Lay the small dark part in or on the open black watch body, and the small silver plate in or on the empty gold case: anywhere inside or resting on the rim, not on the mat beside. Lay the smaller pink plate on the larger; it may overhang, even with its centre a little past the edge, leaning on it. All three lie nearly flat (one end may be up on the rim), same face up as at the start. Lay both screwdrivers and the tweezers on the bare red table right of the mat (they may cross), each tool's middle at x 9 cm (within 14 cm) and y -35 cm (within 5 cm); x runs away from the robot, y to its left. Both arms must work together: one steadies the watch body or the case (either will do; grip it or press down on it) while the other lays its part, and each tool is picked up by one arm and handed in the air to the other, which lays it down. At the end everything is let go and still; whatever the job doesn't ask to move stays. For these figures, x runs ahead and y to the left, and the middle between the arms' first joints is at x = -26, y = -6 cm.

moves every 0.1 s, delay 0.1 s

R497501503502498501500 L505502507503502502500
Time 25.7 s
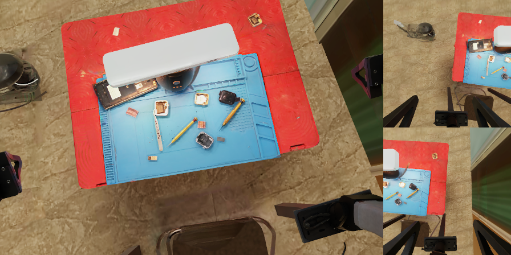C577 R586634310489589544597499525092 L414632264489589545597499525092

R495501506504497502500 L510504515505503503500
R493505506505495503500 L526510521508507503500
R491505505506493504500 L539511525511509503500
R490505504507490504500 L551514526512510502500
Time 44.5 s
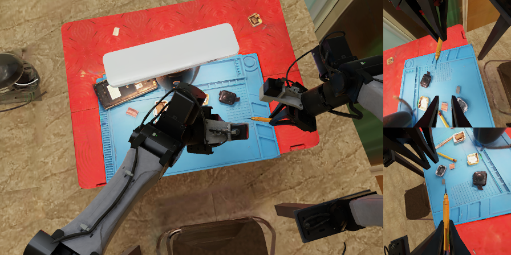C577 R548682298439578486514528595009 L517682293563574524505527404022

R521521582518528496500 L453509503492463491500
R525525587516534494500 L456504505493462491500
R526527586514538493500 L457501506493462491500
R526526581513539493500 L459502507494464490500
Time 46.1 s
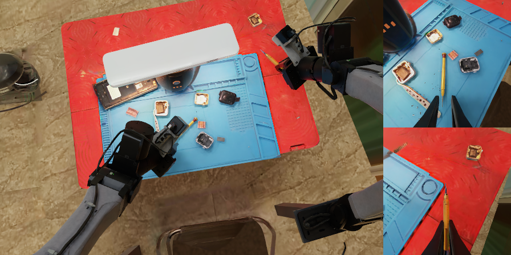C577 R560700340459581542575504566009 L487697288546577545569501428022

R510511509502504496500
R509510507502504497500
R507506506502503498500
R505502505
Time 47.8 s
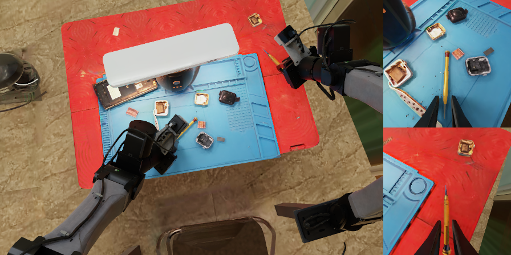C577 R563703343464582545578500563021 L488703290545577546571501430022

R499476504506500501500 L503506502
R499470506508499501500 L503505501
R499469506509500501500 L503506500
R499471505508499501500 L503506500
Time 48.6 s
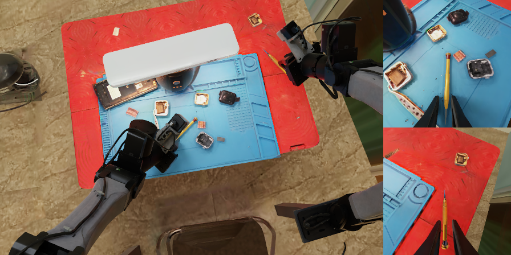C577 R563698344463579549578497563021 L488703291545576547571501430022

R499485502504499501500 L500503498
R499485502504499501500 L500503498
R499487501504499501500 L500503498
R499491501 L500503498
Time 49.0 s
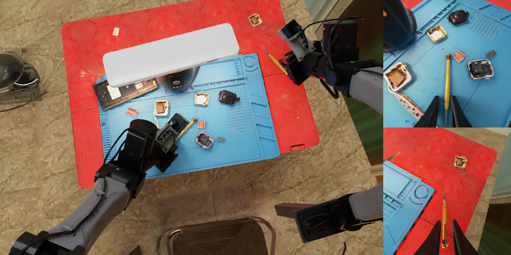C577 R563696345463578551578496563021 L488703292545576547571501430022

R499497500 L500503497
L500503497
L499503496
L499503497
L499503497
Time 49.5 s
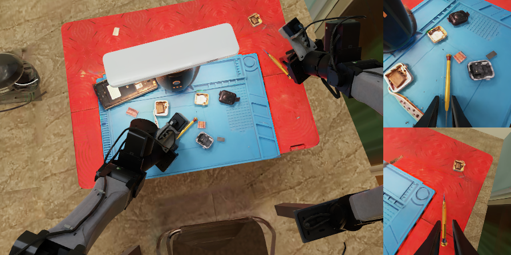C577 R563694345462577552578495563021 L488703292545576547571501430022

L499503497
L499503497
L500502497
L500502498
L500502498
L500502498499500500483
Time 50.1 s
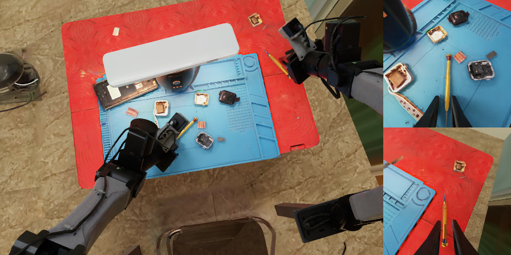C577 R562694345462576552577495563021 L488703292545576547571501430022

L500502498499500500483
L500502497499500500493
L500501497
L500502497
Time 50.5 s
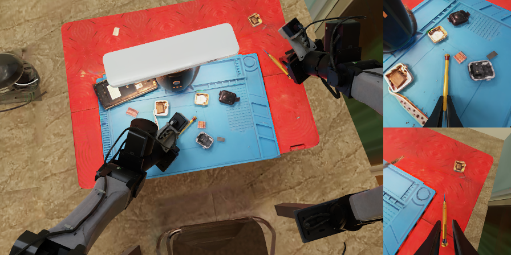C577 R562694345462576552577495563021 L488703292545576547571502430007

L500502497
L504475510508500496500
L508449522517500493500
R493496489497495502500 L508444521518500492500
R486492478495489505500 L508440520518500492500
R479485459491480506500 L508442519518501492500
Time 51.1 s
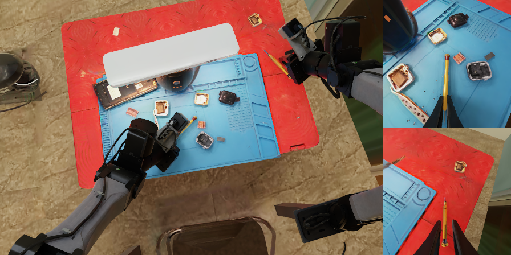C577 R562694344460576551576496565021 L488701292545575548571502430007

R475478442487474506500 L509448517516501492500
R473473428484469505500 L520453515516509494500
R471472420482466505500 L531454514517517495500
R472471413478465504500 L543451515519525497500
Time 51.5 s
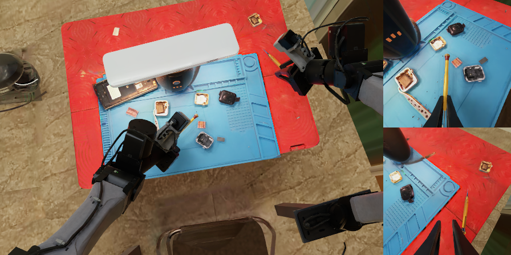C577 R556689331447578534560506580021 L490697292547573549570503428007

R472471404475464504500 L550450517522531499500
R476472407476466503500 L552455516522534502500
R480472413477468502500 L550462512520535503500
R486476436485475501500 L549465510520536504500
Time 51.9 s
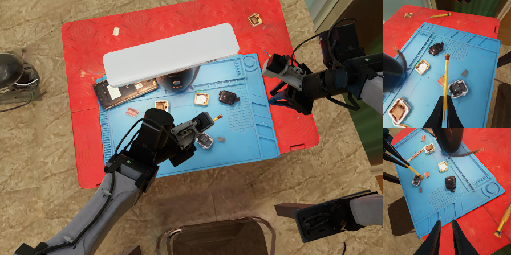C577 R548682309439579501530522593021 L504690294558570541548511413007

R489480457491480501500 L548465509520536504500
R495485472494488500505 L545470507518535504500
R497487480495493500500 L543475504516534504500
R498490484495496500500 L532482503513529504500
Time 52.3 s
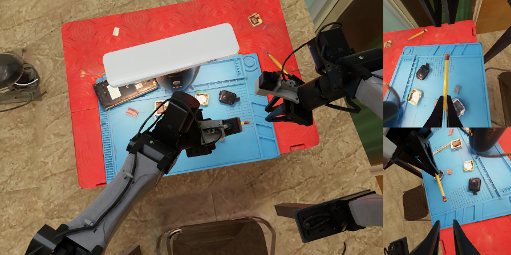C577 R544679299440579486513527595024 L518687295564572527516522404007

R499490486495497500500 L524487502511523504500
R498490486495497500500 L514486503510516501500
R498490486495498500500 L509482506509510498500
R499491488495498500500 L508478509509507496500
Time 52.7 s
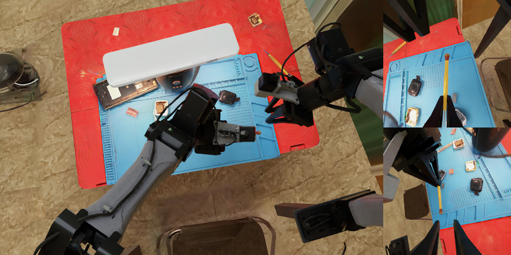C577 R544678298440579485511527596025 L523689292562577516495523403007

R500494490495499500500 L509476513510505494500
R501496493496500500500 L510475514510504493500
R501498495 L510475514510504493500
R501500497 L509477514509503493500
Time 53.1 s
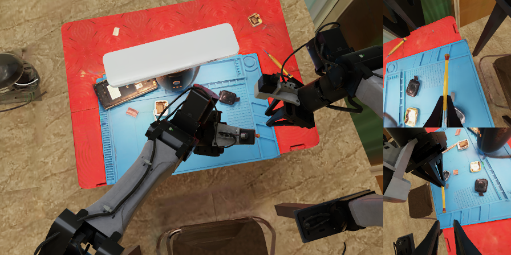C577 R544676296440578481510531594025 L523689292561578515492524403007

L508480512508502494500
L505485509506501495500
L503490505504500497500
L501492503
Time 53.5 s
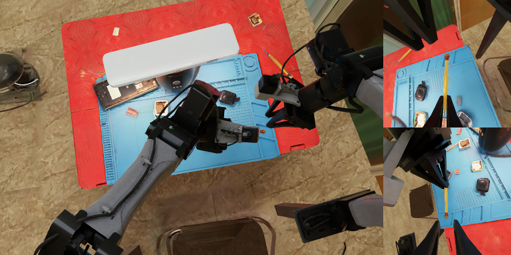C577 R544676295440578480510532594026 L526686294565574517491530405007

L499494502
L499495501
L498496500
L498496500
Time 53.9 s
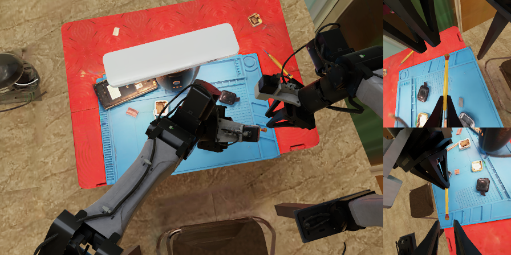C577 R544676295440578480510532594026 L526685295566573518491531405007

L498496500
L498497500
L498497500
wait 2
L499503499
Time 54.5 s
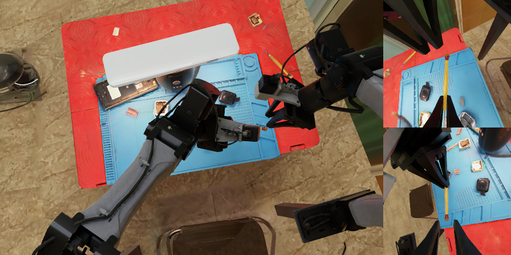C577 R544676295440578480510532594026 L526683295566572519491532406007

L499503499
L499503499
L499503499
L499503499
R493507504503500501500 L499502499
R486513508506500502500 L499502499
R480518504505500502500 L499503499
R478520501504500502500 L499503499
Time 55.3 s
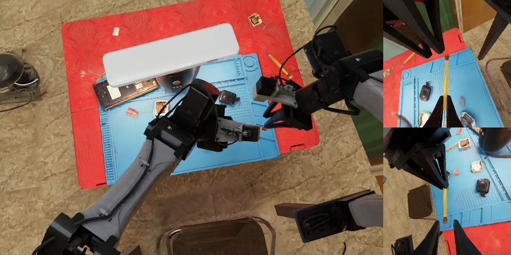C577 R542679295440578482509530595026 L526683295566572519491532406007

R483518497500501500500 L499502499
R489514494497502499500 L499502499
R494508498498502499500 L499502499
R497506500 L499502499
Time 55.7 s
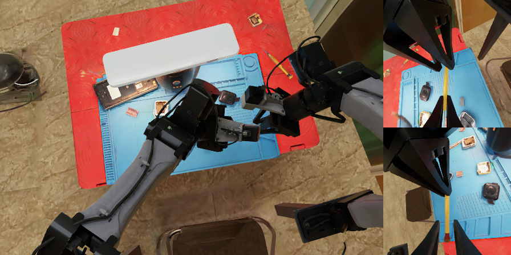C577 R538684293440578481508530595026 L526683295566572519491532406007

R498503502 L499502499
R498503501
R498503501
R498503500499501499496
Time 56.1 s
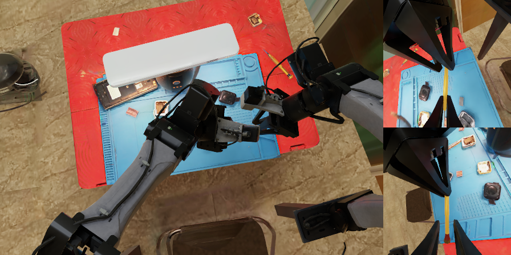C577 R538684293440578481509530595026 L526684295566573518491532406007

R499503500
R499503500
R500503500
R500503500
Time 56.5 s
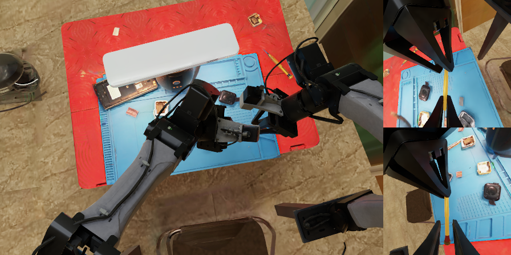C577 R537684293440577481510530595022 L526684295566573518491532406007

R501503500
R501503500
R501503500
R501503500
R501502500
hold
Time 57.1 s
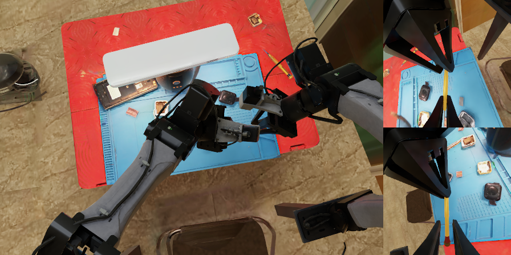C577 R537685293440577481510531595022 L526684295566573518491532406007

R501501500500500499483
R501501501500500500483
R501500501500500500494
hold
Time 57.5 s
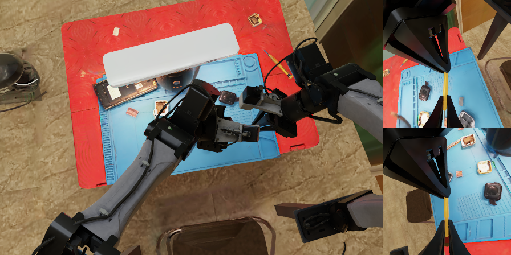C577 R537685293440578481510531595008 L526684295566573518491532406007

hold
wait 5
L500500500500500500516
L500500500500500500516
L500500500500500500511
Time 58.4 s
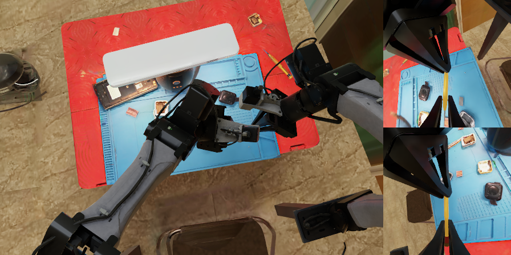C577 R537685293440578481510531594008 L526684295566573518491532406017

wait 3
L497495498
L493490496499501499500
R508498496499499499500 L488481498501501499500
R516499492497500499500 L485475501503501498500
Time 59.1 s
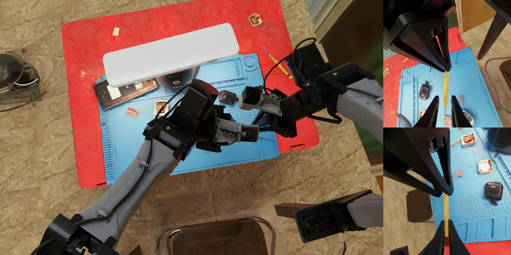C577 R537685293440578480510531594008 L525683295566573519492532406022

R523499497500500500500 L485479502504493495500
R527499503504500501500 L486487501504485492500
R527502519510507501500 L481499499502475490500
R525505533515514500500 L476502505501466489500
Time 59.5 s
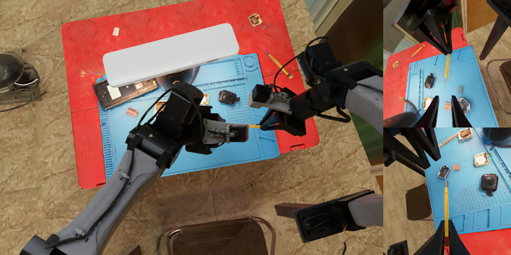C577 R544686295440578482512531594008 L518679293566571526501533406022

R527510547518523498500 L472501509501460489500
R530512558520529497500 L471497513502457489500
R531510561520534496500 L470496514503456489500
R531506562520537496500 L470497513503455489500
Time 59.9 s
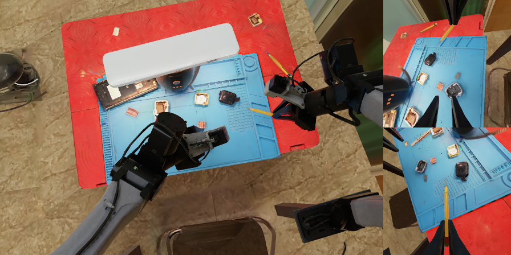C577 R555692306442581507536518592008 L504685290553570548542527414022

R530501560520538496500 L471499510502455489500
R531499560519539497500 L470499508502455489500
R528502552517535497500 L471499506502455489500
R524504544515530498500 L471500504503455489500
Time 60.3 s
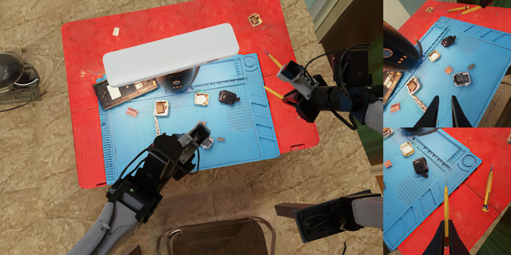C577 R562696317453583530561506579008 L495689288535570562571523434022

R517509532511521499500 L473499504503456488500
R512513524507514500500 L474499503504456488500
R509517515503509500500 L470500502504456488500
R507518507501507500500 L465504497502457489500
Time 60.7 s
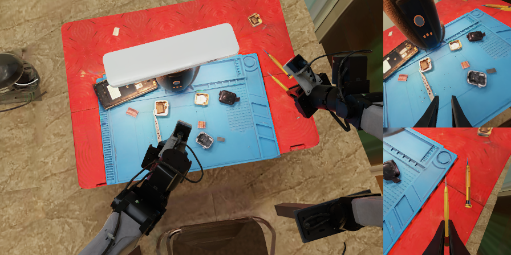C577 R567701322461582541574501568008 L488691287514569571593515467022

R505510506502505500500 L465511494500459490500
R504503508504505500500 L470514493499461491500
R504501509504505500500 L482517493498470492500
R504501508503504500500 L491521495496479494500
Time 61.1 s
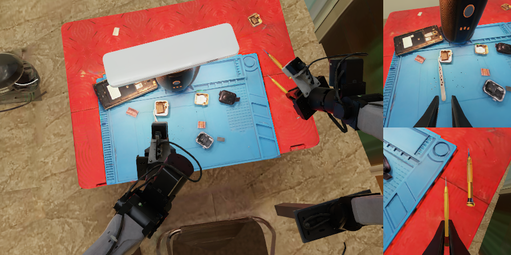C577 R567704322462583541575502566008 L479693285495569572600504504022

R504501508503504500500 L496516498497487497500
R503501507503504500500 L499508501499492499500
R503500506503504500500 L501502504501495501500
R503500504502503500500 L502501505502497502500
